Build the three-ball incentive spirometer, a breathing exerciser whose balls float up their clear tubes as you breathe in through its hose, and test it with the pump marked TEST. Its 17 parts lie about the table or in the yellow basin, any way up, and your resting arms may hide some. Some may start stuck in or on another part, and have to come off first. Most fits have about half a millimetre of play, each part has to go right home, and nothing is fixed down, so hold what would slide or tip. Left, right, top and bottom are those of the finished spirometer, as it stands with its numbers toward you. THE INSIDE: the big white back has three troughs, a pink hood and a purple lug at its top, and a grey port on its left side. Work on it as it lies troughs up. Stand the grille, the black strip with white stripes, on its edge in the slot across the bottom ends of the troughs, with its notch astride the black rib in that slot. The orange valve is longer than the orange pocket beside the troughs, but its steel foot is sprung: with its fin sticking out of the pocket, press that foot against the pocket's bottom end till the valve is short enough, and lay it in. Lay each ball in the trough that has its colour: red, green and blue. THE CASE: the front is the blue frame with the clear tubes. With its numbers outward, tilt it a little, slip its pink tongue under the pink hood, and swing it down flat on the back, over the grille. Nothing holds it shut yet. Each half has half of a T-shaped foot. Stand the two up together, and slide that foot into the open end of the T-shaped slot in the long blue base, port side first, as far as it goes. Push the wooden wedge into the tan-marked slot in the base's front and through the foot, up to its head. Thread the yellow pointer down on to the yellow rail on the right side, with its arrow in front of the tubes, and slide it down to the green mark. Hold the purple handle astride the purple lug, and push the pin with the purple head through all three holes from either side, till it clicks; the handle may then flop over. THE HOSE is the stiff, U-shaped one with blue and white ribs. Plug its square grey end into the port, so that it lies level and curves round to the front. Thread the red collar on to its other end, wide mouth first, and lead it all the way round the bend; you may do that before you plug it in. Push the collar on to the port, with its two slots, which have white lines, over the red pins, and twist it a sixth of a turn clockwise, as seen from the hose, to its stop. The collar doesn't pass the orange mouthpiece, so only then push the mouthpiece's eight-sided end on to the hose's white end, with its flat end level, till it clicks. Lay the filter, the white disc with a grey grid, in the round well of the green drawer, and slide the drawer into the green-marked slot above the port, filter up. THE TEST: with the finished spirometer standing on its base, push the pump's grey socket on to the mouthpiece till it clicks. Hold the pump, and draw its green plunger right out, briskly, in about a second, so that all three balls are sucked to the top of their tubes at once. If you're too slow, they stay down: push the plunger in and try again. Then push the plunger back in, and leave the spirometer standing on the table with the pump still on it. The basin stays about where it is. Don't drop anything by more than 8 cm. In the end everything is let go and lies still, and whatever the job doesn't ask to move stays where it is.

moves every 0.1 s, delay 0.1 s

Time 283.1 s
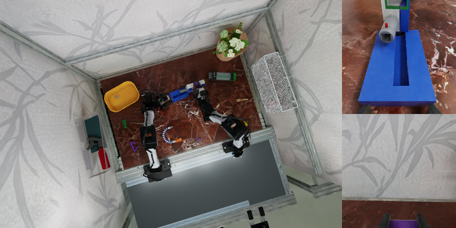C587 R542796316471494596596499529028 L499839294587537534538495408058

R499502498
R500502498
R501502498
R501502497
R502502496
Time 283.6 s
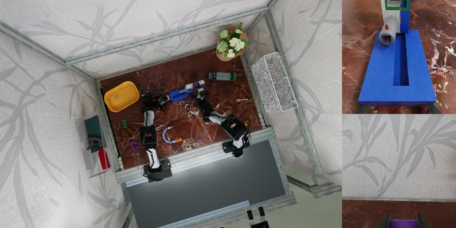C587 R541796316471494596596499529028 L499839294587537534538495408058

R502502496
R503502495
R501502495
R500502495500498500490
R499502495
R499502496500497500490
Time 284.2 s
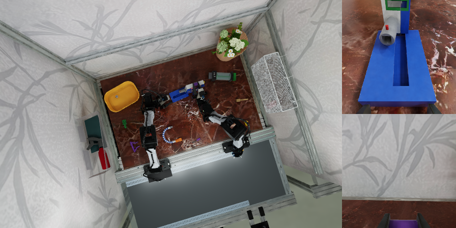C587 R541796316471494596596499528028 L499839294587537534538495408058

R498502496500496500490
R497502496500496500490
R496502496500495500490
R495501496500494499490
R494501497500494499490
R493501497500493499490
R493502497500494500490
R493501497500494500490
R494502497500494500490
R494501497500494500490
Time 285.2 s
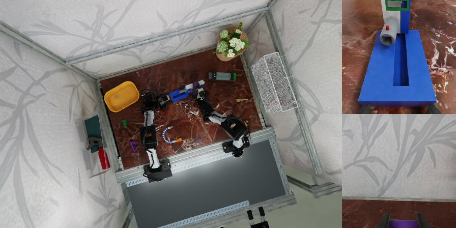C587 R540796316471494595596498529028 L499839294587537534538495408058

R494501497500494500490
R494501497500495500490
R495502496500496500490
R496502496499497500490
R497502497
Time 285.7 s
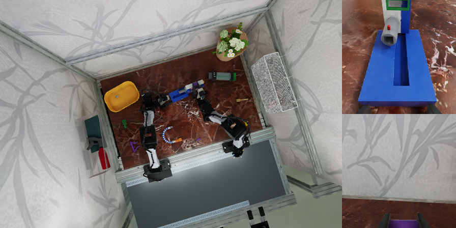C587 R540796316468494594595498532028 L498839294587537534539494408058

R498502497
R502501499
R505501501500503499490
R505501501500503499490
R505501501500503499490
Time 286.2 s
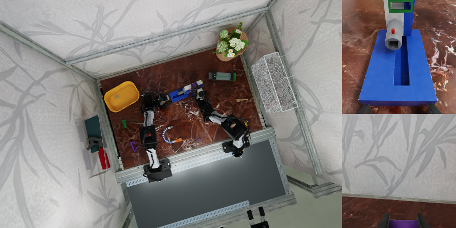C587 R537796315463494593593499537028 L498839294586537534539494408058

R505501501500503499490
R505501501500503499490
R504501502
R503501502
R503501502
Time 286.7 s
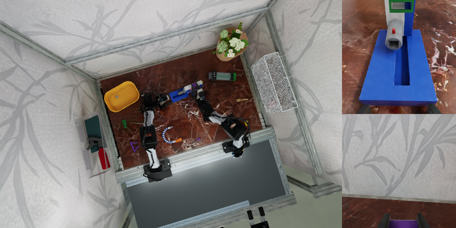C587 R538796314464494593593500536028 L498839294586537534539494408058

R502501502
R502501501
R501501501
R502501501500500500490
R502501501500499501490
R499501499
R495501497499499502490
R492501496
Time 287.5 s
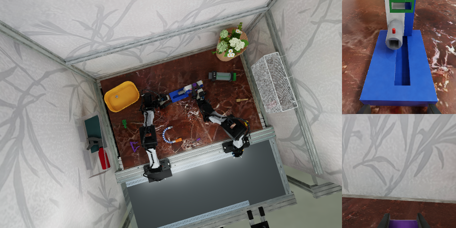C587 R538796314465494593594500535028 L498839294586537534539495408058

R492501496
R490501496
R488501496
R485500495500497502490
R483500494500496502490
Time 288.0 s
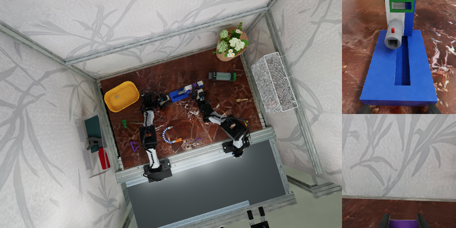C587 R539796314468494594595500532028 L498839294586537534539495408058

R483500495500496502490
R484500496500496502490
R486501498499496502490
R488501499499496502490
R488501499500496502490
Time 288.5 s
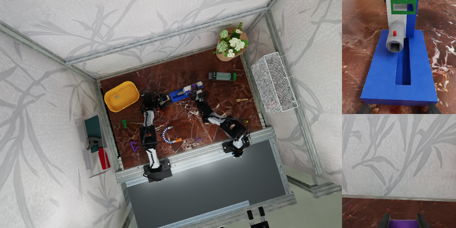C587 R537796313467494594595500533028 L498839294586537534539495408058

R488501499500496502490
R489500499500497502490
R492501499499497502490
R494501498499497502490
R494501498499497502490
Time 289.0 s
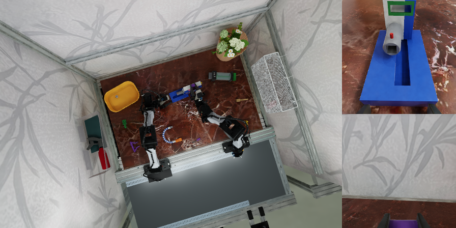C587 R536796313467494594594500533028 L498839294586537534539495408058

R494501498499497501490
R495501498499497501490
R495501498
R496501498
R496501498
R496501498
R496501498
R496500498
R497501498
R497501498
R497501498
R497500498
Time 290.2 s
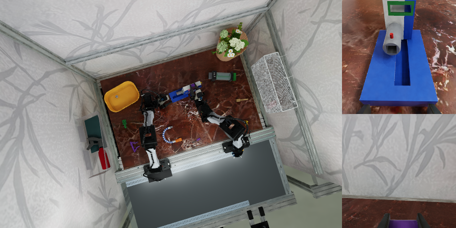C587 R535796313466494594594500534028 L498839294586537534539495408058

R497500498
R497500498
hold
hold
hold
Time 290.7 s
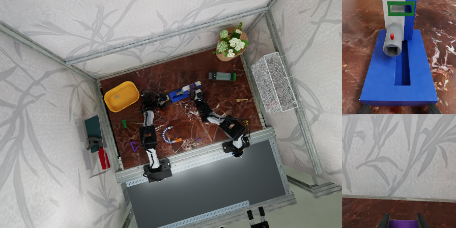C587 R535796313465494593594501535028 L498839294586537534539494408058

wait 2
R500500500
R500500502500499500490
R497500500
R494500498
R494500498
R493500497
R492500497
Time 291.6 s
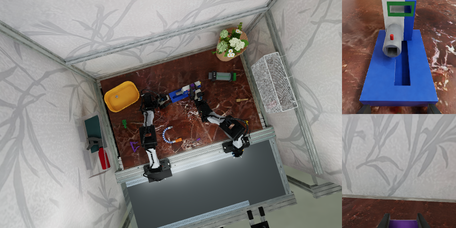C587 R535796313465494593594501535028 L498839294586537534539494408058

R491500496
R490500495
R491500495
R492500496
R496500498
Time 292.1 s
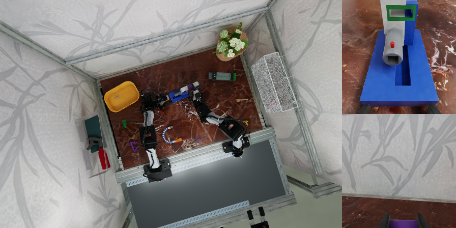C587 R531796312462494593593500538028 L498839294587537534539494408058

hold
R502501501
R502501501
hold
hold
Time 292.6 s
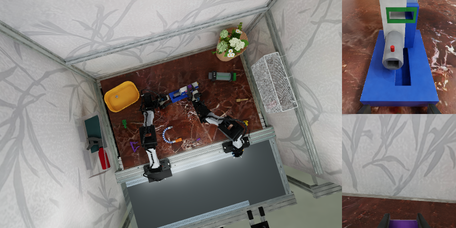C587 R530796311463494593593500537028 L498839294587537534539494408058

hold
hold
hold
R498500499
R495500498
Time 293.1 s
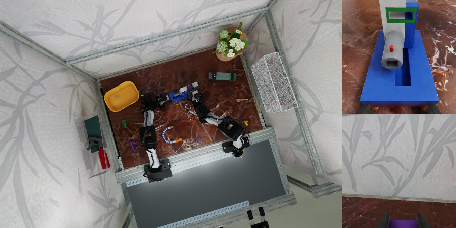C587 R530796311464494593593501536028 L498839294587537534539494408058

R492500497499499501490
R489500496
R486500494
R484500493
R482500491499497501490 L503500498
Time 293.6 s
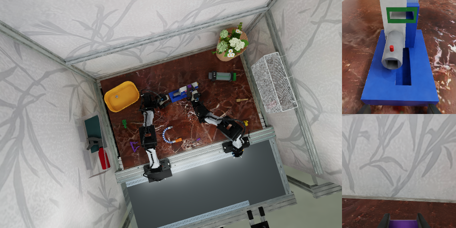C587 R529796312466494594594500534028 L497839295586537535540496408058

R481500491498496501490 L504500498
R483500491498497500490 L504500497
R489501495 L503500498
R492501498
R493501498
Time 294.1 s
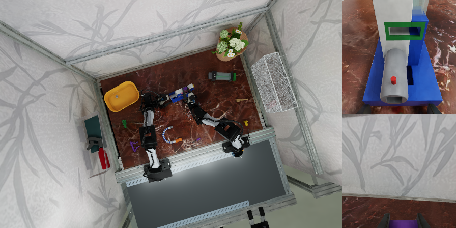C587 R522796308462494592592502538028 L498839295586537535539496408058

R492501498
R492501498
R491501498
R492501498
R493501498
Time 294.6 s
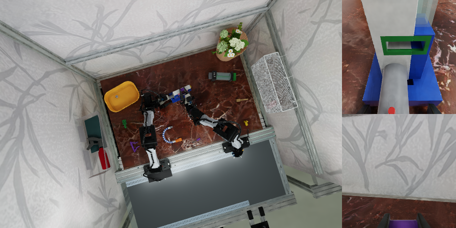C587 R517796306461494592592501539028 L498840295586537535539495408058

R495501499
R496500500
R496500500
R496500500
R496500500
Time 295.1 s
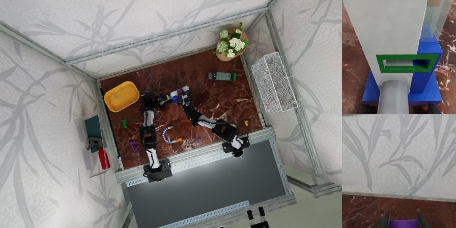C587 R513796304462494592592500539028 L498840294586538535539495408058

hold
hold
hold
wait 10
L488494495
L476489490
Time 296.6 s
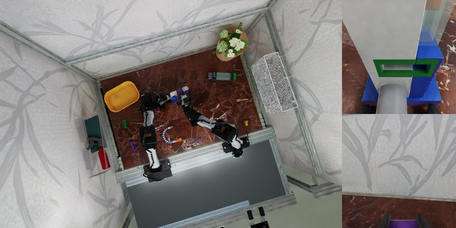C587 R513796304463495593593500537028 L498840294586537534539494408058

L467485481
R503501502 L462481475500500501500
R506501506 L464478467500501503500
R510502509501504497490 L466479460500502504500
R511502510501504497490 L472487463498501505500
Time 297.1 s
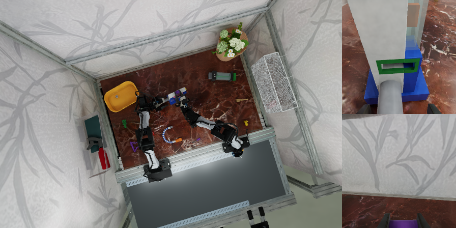C587 R509796301459494591591503541028 L491833288589533531534494406058

R512498509501504497490 L475492457496502505500
R510494507501503497490 L476494452495503505500
R510493506501504497490 L478496454494502504500
R516492502501507497490 L478492449492502503500
R519491496501508497490 L479491446492503503500
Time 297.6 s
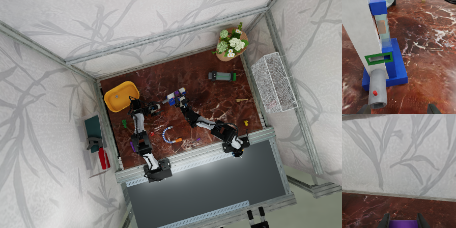C587 R508796300456494589589503545028 L484828278590533528529499404058

R520491494501509497490 L481492451493503504500
R525491487501511497490 L485495462493502504500
R525492478501512496490 L491500471493502504500
R526492471501513496490 L494503477492501504500
R526492468501514497490 L493504481492500504500
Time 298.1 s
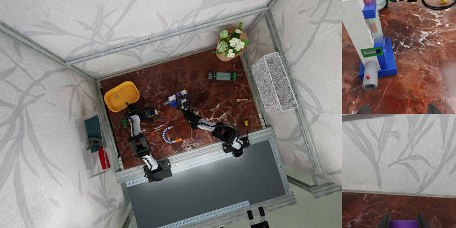C587 R511796296458495591591504542028 L481824269591532525526499404058

R527492470501514497490 L492505483492500504500
R527492474501514497490 L492505483493500504500
R527492481501513497490 L492505485493500505500
R526492485501512498490 L494504489495500504500
R525493488501512498490 L497503493496500504500
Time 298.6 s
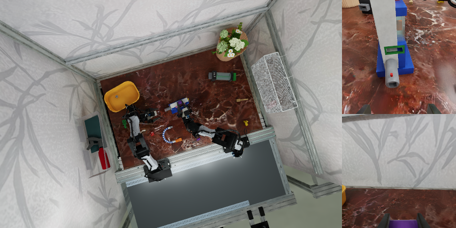C587 R514796283463495593593503537028 L479824265591534523526495404058

R523493490501511497490 L499503497
R521494491500511497490 L500503499
R520494494500510497490
R519496497500509497490
R518499499501508496490
